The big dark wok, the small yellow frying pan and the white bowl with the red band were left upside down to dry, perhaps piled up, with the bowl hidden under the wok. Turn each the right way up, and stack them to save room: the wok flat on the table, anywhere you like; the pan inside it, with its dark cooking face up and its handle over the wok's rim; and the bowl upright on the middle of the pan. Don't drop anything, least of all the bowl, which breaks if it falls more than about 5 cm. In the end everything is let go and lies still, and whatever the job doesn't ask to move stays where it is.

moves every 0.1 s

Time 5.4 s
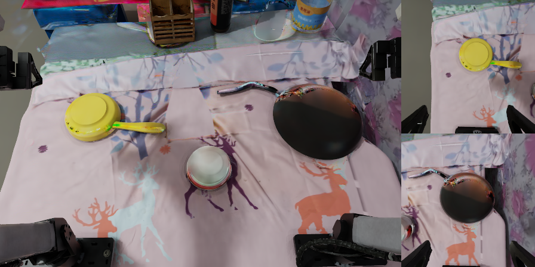C561 R588603343498588547600500503093 L411605335497590543600500506094

R496507506498496499460
R493514513496492498460
R488525521493487497475
R485532526491484496495
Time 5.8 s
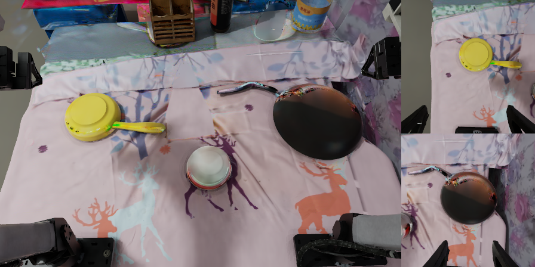C561 R585608347496590543599499510052 L411605335497590543600500506094

R488526521493487496500
R488525521494486496500
R487525521494485496500
R487525520494485496500
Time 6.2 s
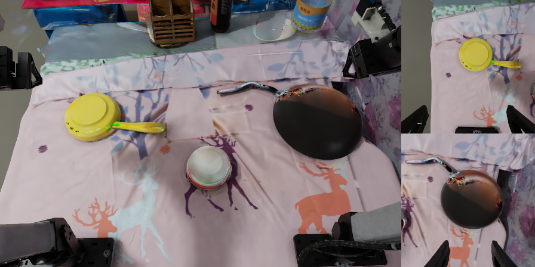C561 R581616354494593535597497524051 L411605335497590543600500506094

R485530523493484496500
R485530523493483495500
R485526522494484495500
R485527523494483495500
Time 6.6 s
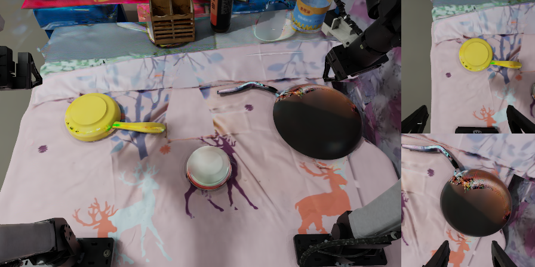C561 R576627361493596525592496540051 L411605335497590543600500506094

R485525524495483495500
R486523523496484496500
R485526523495483496500
R484528523495483496500
